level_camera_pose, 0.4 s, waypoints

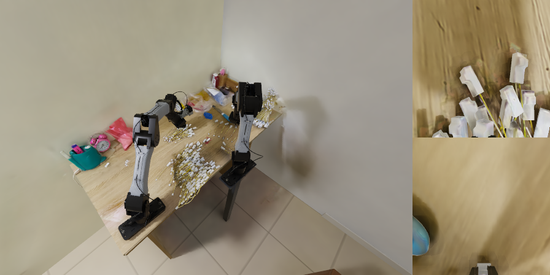R 199 816 832, 6 99 15, 92 0 -38, 8. L -142 790 802, 40 88 26, 59 -3 -81, 9. Camera 829, 0 75 66, 100 0 0
R550704458506599515592500462008 L465698450540588526559497419009

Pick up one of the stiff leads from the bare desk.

R550704458507599515592499462002 L465697451540587527558498419002
